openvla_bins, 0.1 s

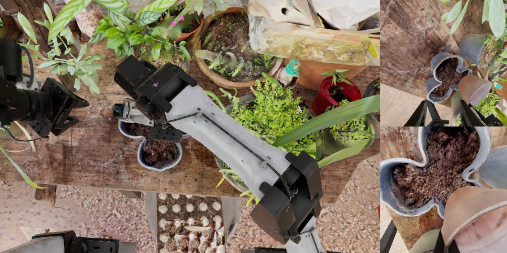R -44 -6 706, 2 18 98, 14 -97 18, 3. L -242 -33 656, 38 3 93, 56 -80 -20, 43. Camera 797, 0 -35 -94

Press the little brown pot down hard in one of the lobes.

128 128 128 128 128 128 0 128 128 128 128 127 128 102
